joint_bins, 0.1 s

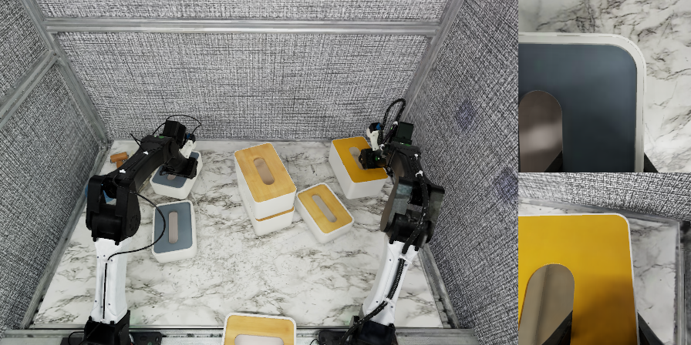R joints -18 131 109 -31 -20 -21, 573 -435 95, 64 13 -75, 17 -99 -3, 47. L joints -10 134 115 -49 3 5, 536 203 61, 36 -11 -93, -27 -96 1, 48. Camera -137 -43 881, 63 -1 -77, 0 -100 1

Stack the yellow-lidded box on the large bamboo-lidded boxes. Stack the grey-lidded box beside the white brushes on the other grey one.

131 124 133 121 129 129 75 127 125 139 114 126 123 75
